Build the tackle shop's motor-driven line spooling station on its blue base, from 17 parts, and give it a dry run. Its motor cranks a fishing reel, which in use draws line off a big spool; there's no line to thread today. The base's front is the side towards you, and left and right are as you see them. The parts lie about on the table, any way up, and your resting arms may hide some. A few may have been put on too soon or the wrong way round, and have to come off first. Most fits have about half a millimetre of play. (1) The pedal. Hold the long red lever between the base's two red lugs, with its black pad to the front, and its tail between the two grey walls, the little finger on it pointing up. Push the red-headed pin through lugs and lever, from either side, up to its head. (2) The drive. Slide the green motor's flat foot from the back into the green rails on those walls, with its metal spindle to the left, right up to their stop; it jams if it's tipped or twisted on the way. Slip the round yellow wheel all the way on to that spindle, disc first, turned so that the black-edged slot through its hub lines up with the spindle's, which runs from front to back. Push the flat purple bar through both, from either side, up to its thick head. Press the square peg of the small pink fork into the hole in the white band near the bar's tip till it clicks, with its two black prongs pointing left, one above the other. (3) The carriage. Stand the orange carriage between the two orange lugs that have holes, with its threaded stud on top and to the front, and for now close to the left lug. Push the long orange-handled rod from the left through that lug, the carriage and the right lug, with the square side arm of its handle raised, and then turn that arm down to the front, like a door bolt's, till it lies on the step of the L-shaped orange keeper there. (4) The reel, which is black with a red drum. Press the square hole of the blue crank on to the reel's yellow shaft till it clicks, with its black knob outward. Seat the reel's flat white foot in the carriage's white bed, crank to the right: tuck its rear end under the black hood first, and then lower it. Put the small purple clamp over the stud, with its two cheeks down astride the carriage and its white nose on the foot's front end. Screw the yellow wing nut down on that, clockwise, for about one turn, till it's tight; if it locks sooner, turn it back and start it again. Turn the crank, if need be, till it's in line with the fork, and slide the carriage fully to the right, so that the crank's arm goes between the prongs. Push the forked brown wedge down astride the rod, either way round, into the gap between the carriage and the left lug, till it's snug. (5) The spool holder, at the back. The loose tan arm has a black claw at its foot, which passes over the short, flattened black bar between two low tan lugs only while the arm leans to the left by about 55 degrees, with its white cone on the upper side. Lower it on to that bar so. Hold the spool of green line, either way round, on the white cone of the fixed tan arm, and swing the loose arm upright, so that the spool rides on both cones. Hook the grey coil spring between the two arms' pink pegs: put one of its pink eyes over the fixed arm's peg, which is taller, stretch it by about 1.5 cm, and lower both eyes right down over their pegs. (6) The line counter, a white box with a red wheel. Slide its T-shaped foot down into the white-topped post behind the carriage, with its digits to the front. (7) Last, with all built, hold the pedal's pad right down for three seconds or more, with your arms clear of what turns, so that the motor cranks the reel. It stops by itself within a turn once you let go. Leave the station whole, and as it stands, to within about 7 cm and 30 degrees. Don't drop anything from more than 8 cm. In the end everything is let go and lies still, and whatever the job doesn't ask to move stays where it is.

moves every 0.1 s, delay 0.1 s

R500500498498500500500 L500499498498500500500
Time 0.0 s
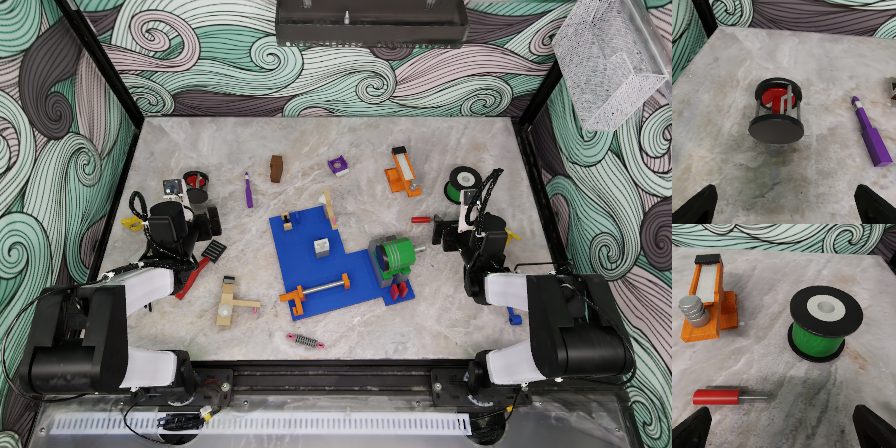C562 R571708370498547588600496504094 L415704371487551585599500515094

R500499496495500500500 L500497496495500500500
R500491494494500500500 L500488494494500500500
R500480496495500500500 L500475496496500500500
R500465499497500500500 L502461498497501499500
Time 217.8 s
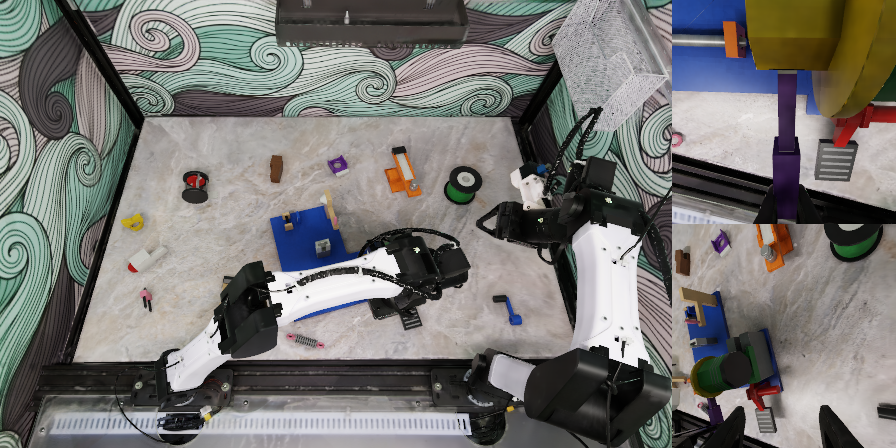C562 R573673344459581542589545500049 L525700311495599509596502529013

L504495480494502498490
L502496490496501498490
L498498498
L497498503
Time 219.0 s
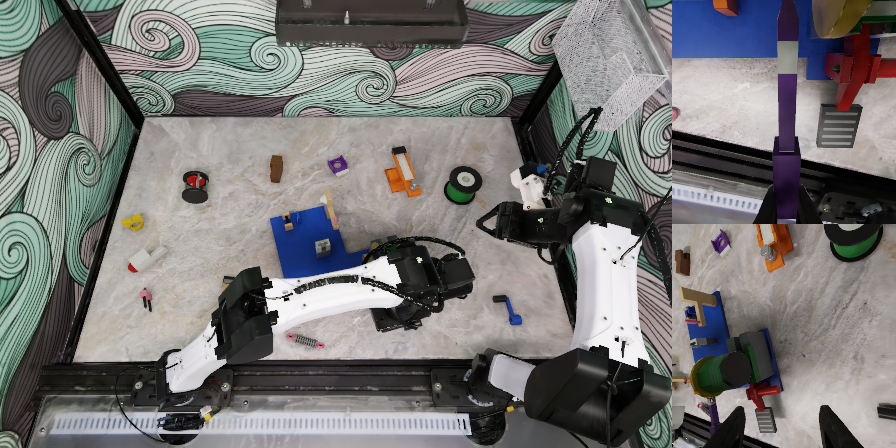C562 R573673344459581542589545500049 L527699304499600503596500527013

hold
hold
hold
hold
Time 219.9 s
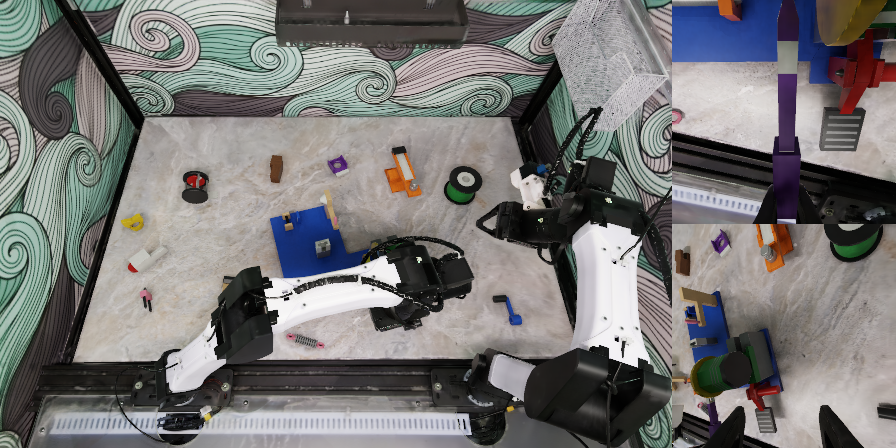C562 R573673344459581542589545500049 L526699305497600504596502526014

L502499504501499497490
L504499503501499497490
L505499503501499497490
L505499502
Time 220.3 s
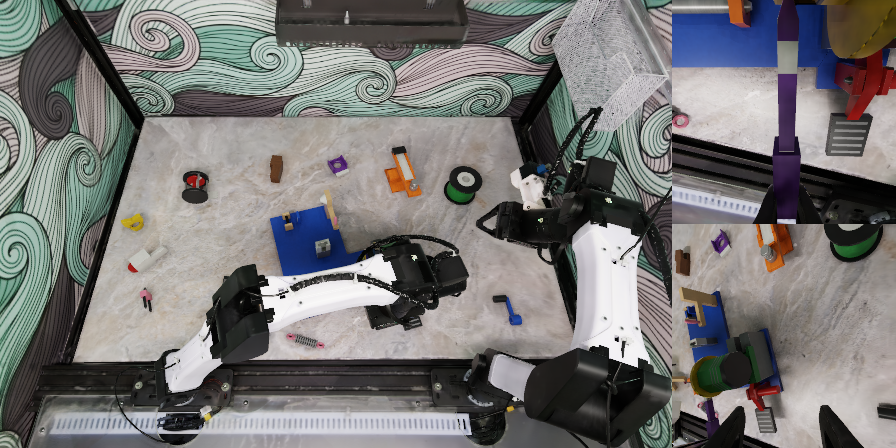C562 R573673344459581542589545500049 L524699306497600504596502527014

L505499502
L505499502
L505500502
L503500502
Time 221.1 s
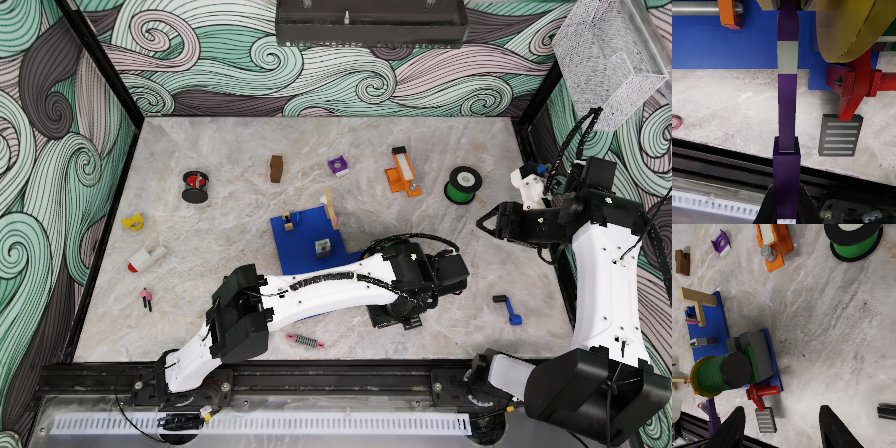C562 R573673344459581542589545500049 L525699307499600505596499527013

L499499499498500499490
L499499499497500498490
L498499500497500498490
L499499500497500498490
L500500501
L500502501
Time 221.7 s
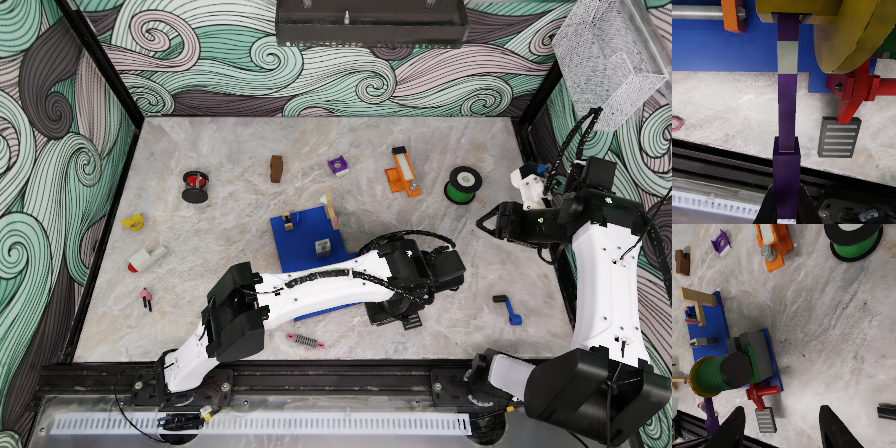C562 R573673344459581542589545500049 L525698308501600504596498528013

L500502501
L500502501
L499502502
L499502504
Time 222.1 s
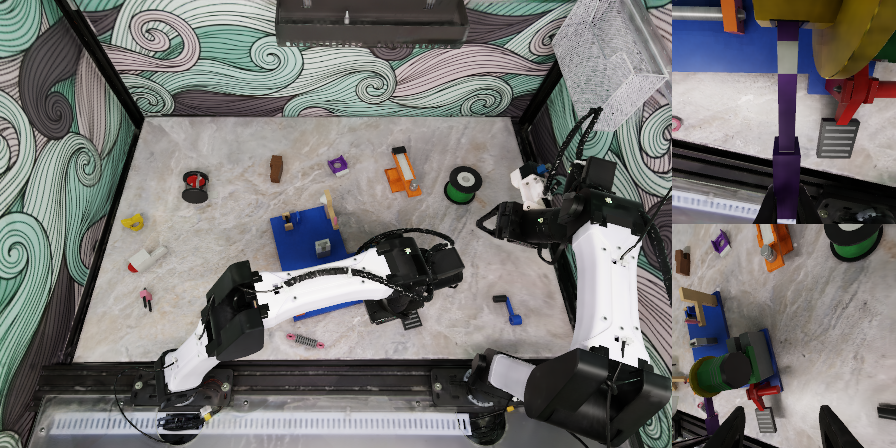C562 R573673344459581542589545500049 L525698308501600504596498529013

L498502505
L498502506
L498502507
L498502508
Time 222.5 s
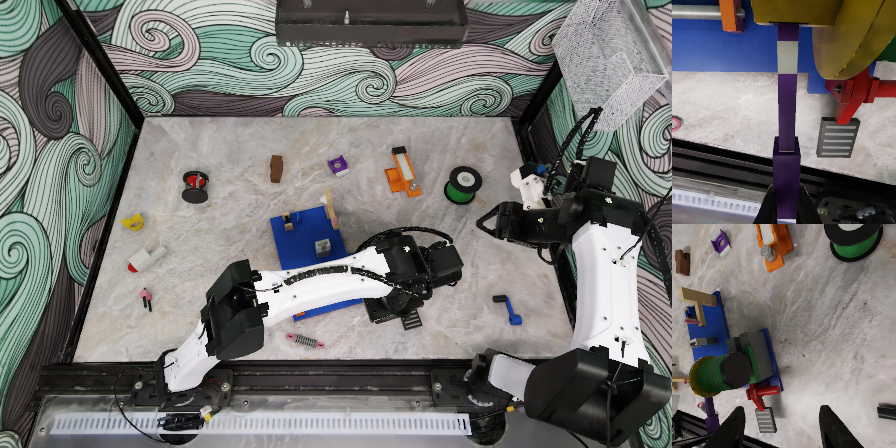C562 R573673344459581542589545500049 L525698308502600502596498529013

L498502508
L498502508
L498502508
L498502508
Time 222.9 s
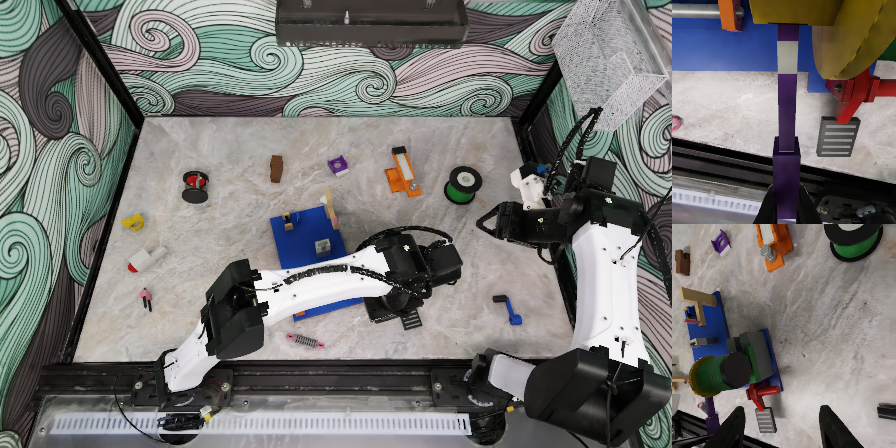C562 R573673344459581542589545500049 L525698308502600501596498528013

L498502508
L498502507
L500500500500500500490
hold
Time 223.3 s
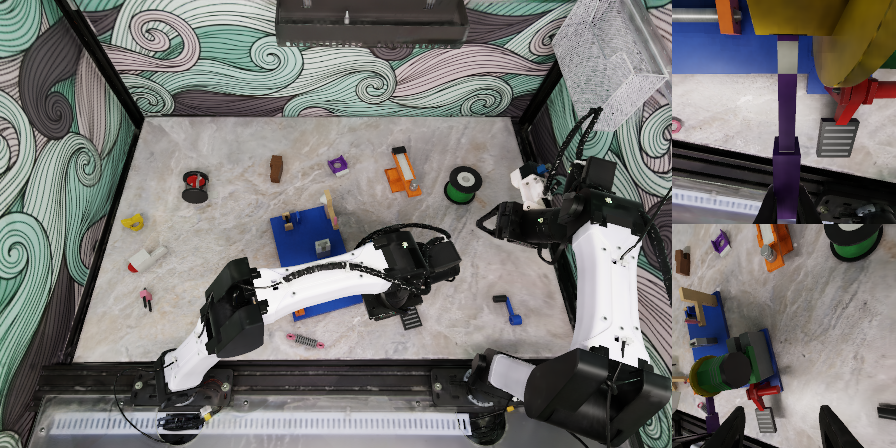C562 R573673344459581542589545500049 L525698309503600500596497527013

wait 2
L500501500
L501501499
L500501501
L499501503
L499501505
L498501507
L498502507
L499501507
L499501507
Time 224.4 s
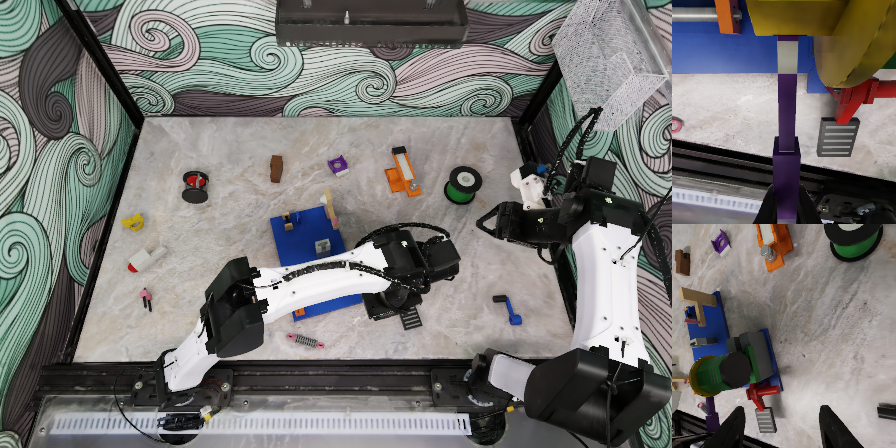C562 R573673344459581542589545500049 L524698309503600499596497527014

L499501507
L499501507
L499501507
L499502507
L499501507
L500501503
L500500500500500500490
L501500497
L502500494
L503500492
L503500490
L504500488
L504500486
L505500484
L505500482
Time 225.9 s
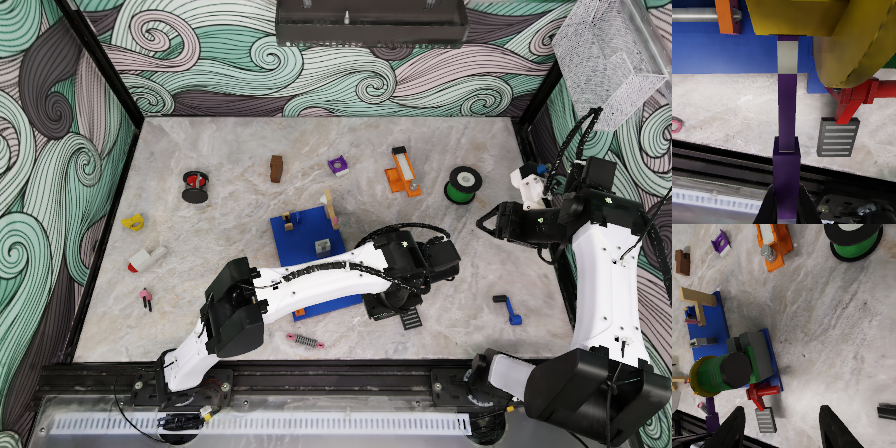C562 R573673344459581542589545500049 L524698309503600500596497527013

L505500482
L504500484
L504500484
L504500484
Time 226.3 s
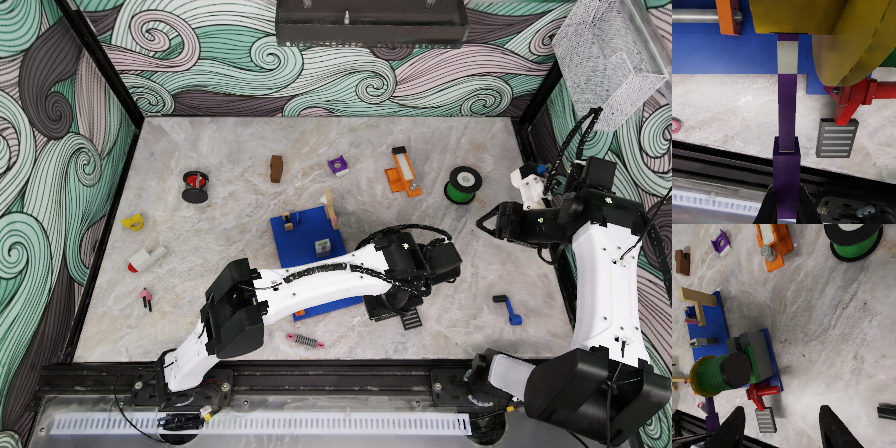C562 R573673344459581542589545500049 L525698309502600501596497528013

L504500484
L504500484
L503500486
L502500490
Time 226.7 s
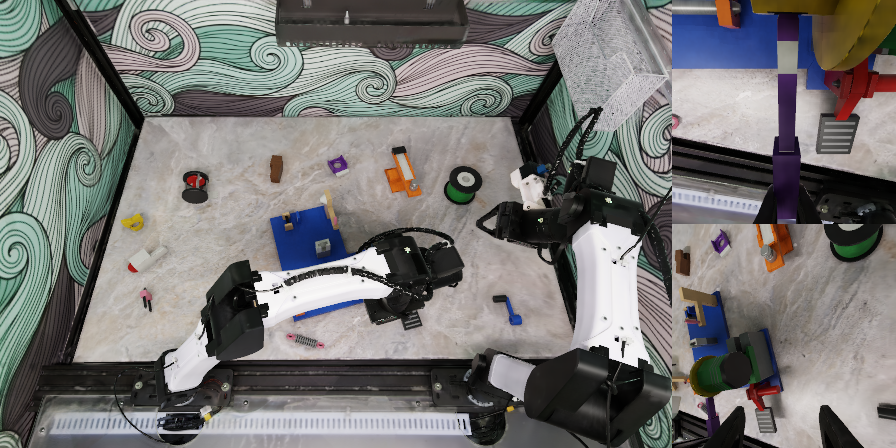C562 R573673344459581542589545500049 L525698307503600501596497527013

L500500495
L500500497
L499500498
hold
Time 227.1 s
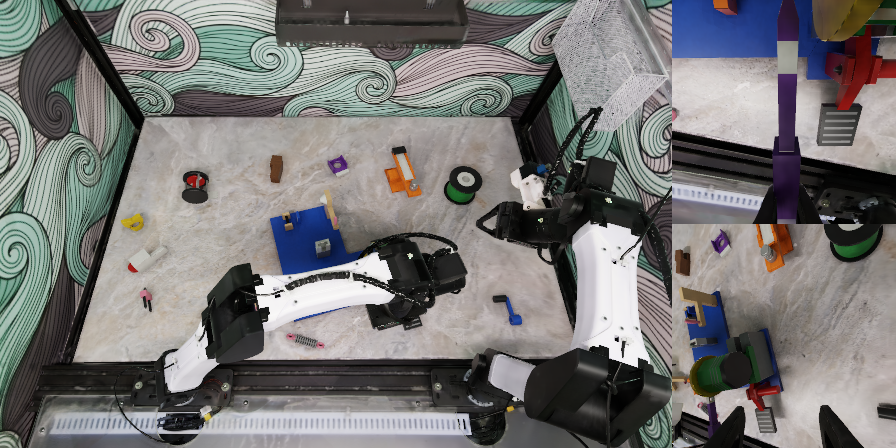C562 R573673344459581542589545500049 L526698305503600500596497527013

hold
hold
hold
hold
hold
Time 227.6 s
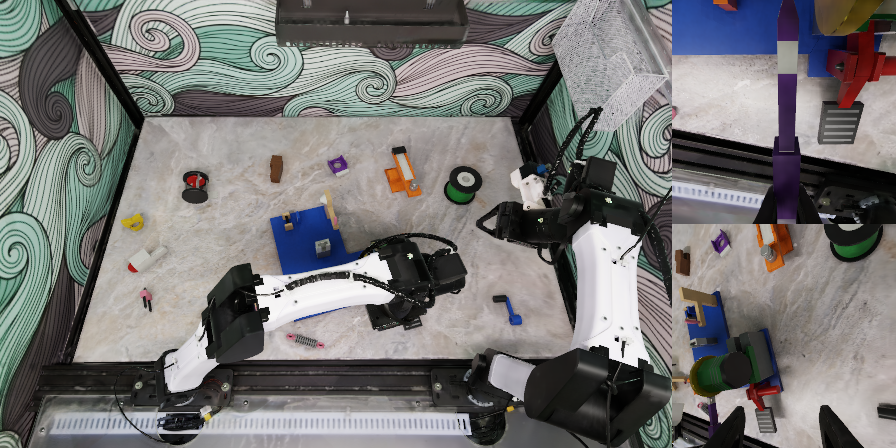C562 R573673344459581542589545500049 L526698304503600500596497527013

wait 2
L498499501502500502490
L497500501503499505490
L500500501504499505490
L506500502505500504490
L506505505504499503490
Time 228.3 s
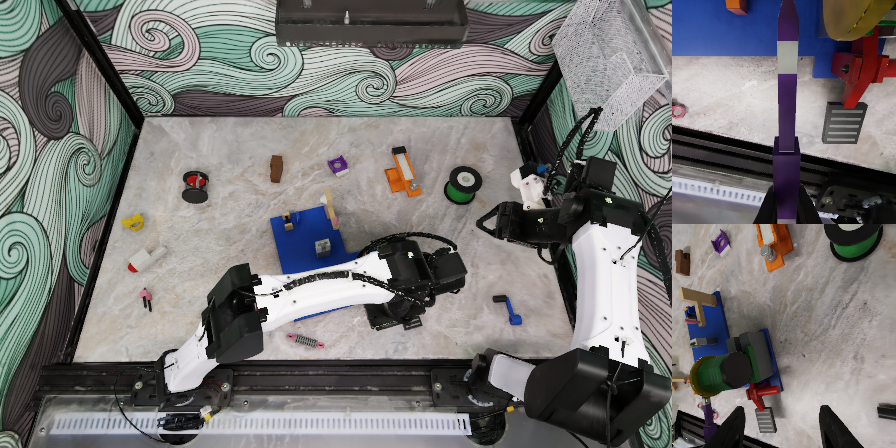C562 R573673344459581542589545500049 L525696305501600501596499527013

L503511507502499504490
L500514505502499505490
L501514504502500504490
L503512503502500503490
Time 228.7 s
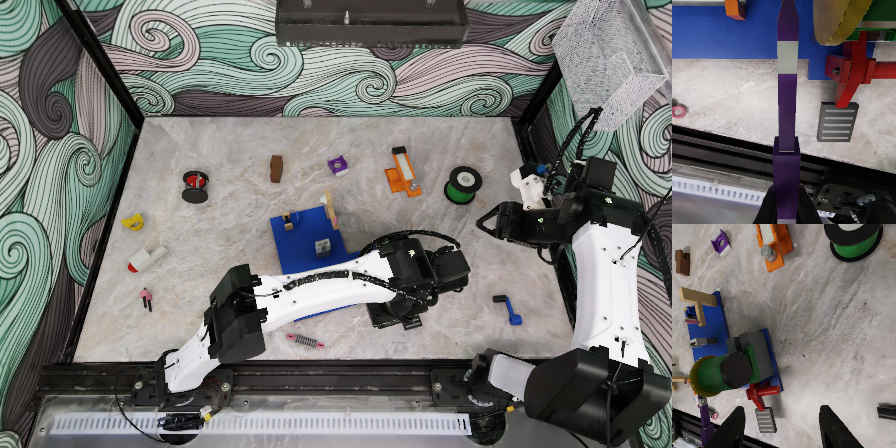C562 R573673344459581542589545500049 L525695305501600502596499528013

L503512503502500503490
L503512503502500503490
L503512503502500503490
L503511502
L503506502
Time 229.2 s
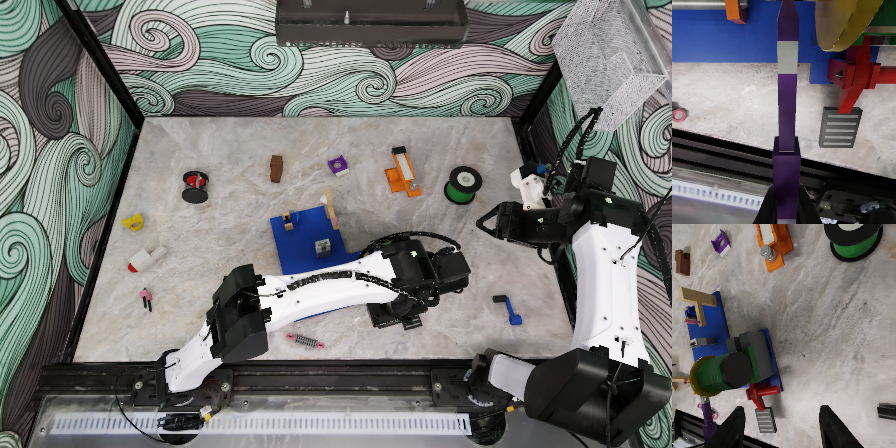C562 R573673344459581542589545500049 L525697306499600503596501528013

L503501501
L503498501
L502499500
hold
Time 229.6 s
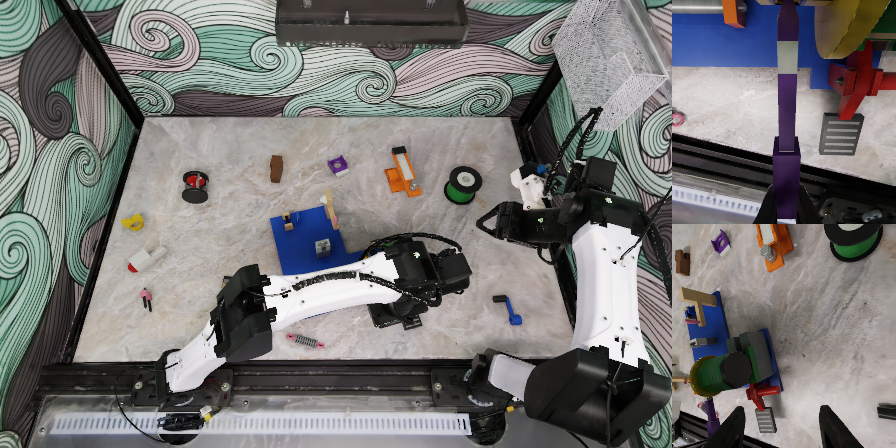C562 R573673344459581542589545500049 L526698306498600504596501528013

hold
L502500499
L503501498499501499490
L502501498
L502501498
L501501498
L500501498
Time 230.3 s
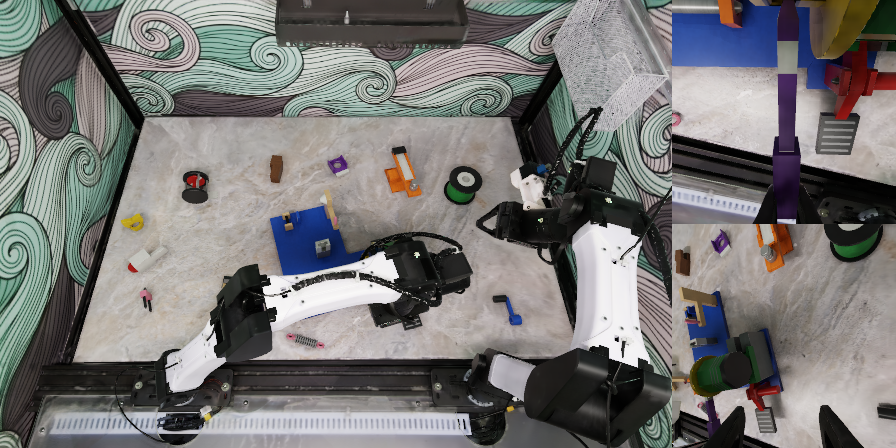C562 R573673344459581542589545500049 L526698307499600504596500528013

L500501498
L500501498
L500501498
L500501498
L500501498
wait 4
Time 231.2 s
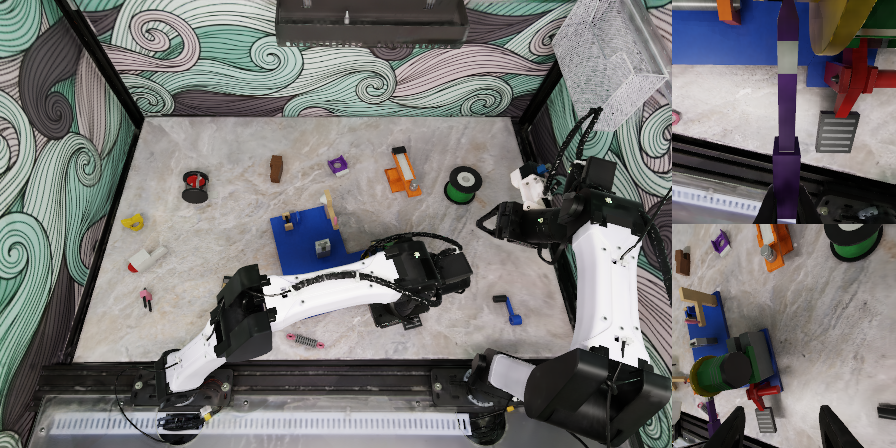C562 R573673344459581542589545500049 L527698306499600503596500527013

hold
L498501501
L498501502
L497501503
L497501504
L497501504
L497501504
L496501505
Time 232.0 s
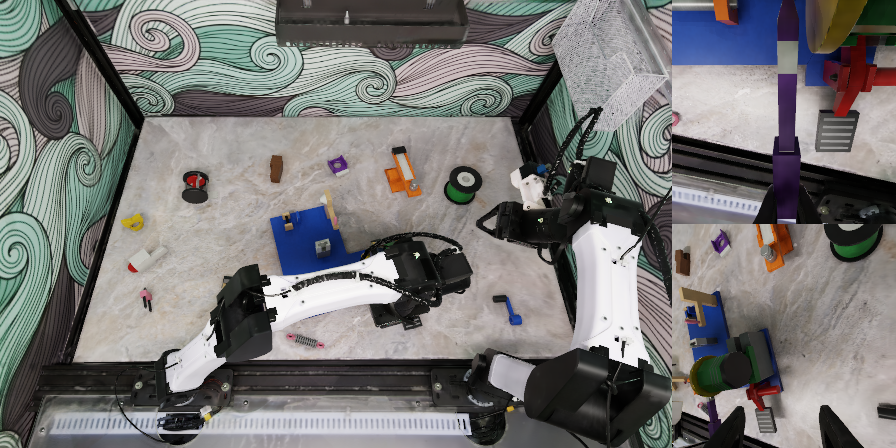C562 R573673344459581542589545500049 L527698306499600503596500526013

L496502506
L496502508
L495502509
L495501510
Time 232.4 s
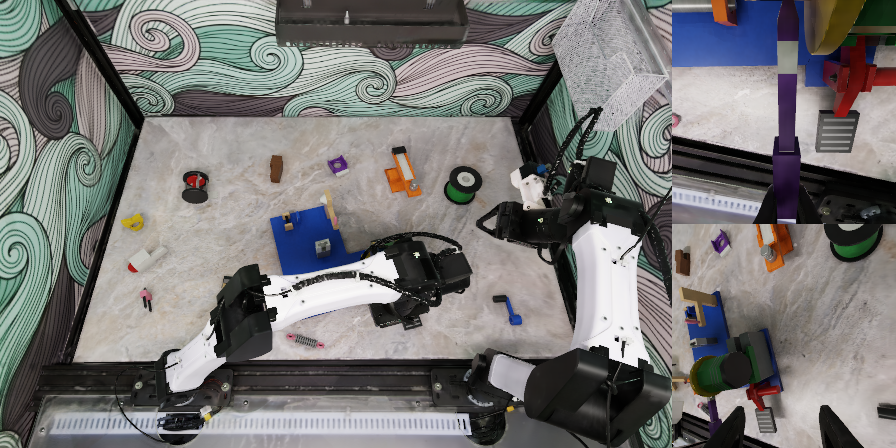C562 R573673344459581542589545500049 L526698306499600503597500526013

L495501510500499502490
L494501512
L493500515
L494499514
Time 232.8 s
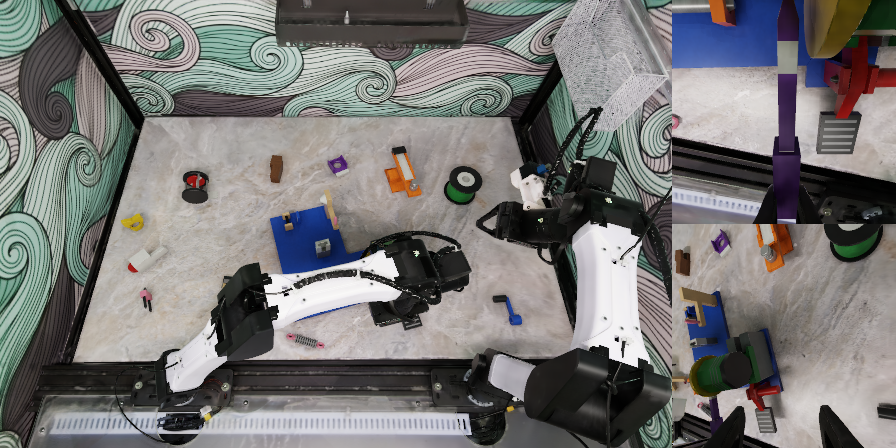C562 R573673344459581542589545500049 L526699307499600501597501525013

L494497514502497501490
L494497514502497501490
L494497514503497501490
L494497513503497501490
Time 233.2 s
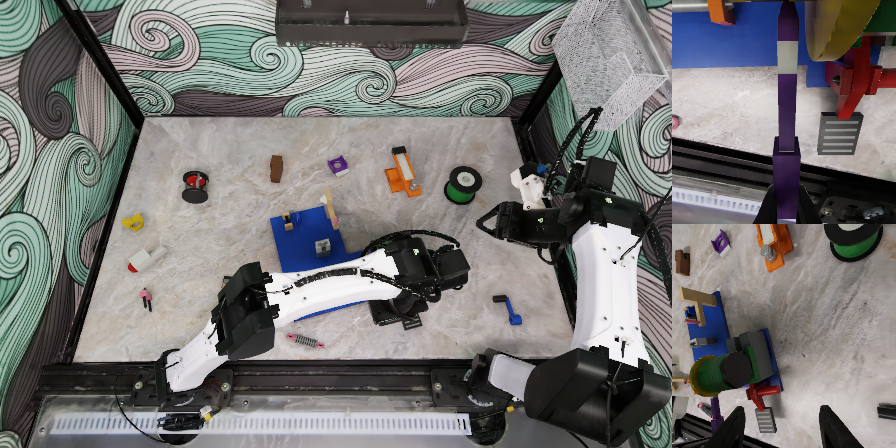C562 R573673344459581542589545500049 L526700307499600500597501525013

L494497513503497501490
L494497513503497501490
L494497512503498501490
L500500500500500500490
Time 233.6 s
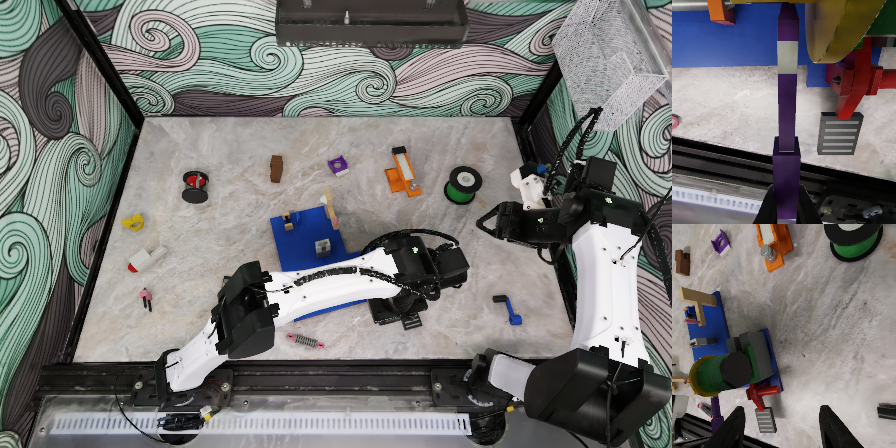C562 R573673344459581542589545500049 L526700307499600499597501525013

L500500500
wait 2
L500500498
L501500497
L501500496
L501500495
L500499495502499501490
L499498496504498501490
L498498495505498501490
L497497493505499502490
